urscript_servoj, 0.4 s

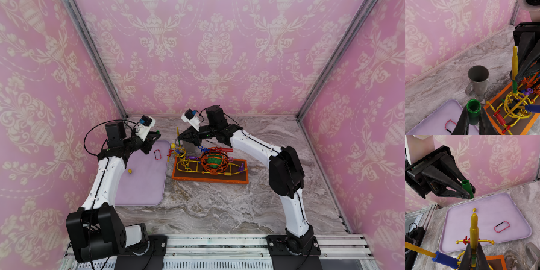R joints 39 123 105 -8 -50 -3, 377 153 248, -1 96 -30, 95 -8 -30, 6. L joints 12 75 59 -19 46 32, 375 257 263, 70 -59 -41, -67 -74 -7, 12. Camera -120 58 882, 63 0 -78, 0 -100 0
servoj([0.6855, 2.1534, 1.8347, -0.1431, -0.8664, -0.0589]) # right
rq_move(238) # right
servoj([0.2056, 1.3102, 1.0236, -0.3351, 0.8003, 0.5507]) # left
rq_move(222) # left

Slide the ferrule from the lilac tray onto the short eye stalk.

rq_move(255) # right
servoj([0.1281, 1.5797, 1.5072, -0.7781, 1.0338, 0.5923]) # left
rq_move(255) # left
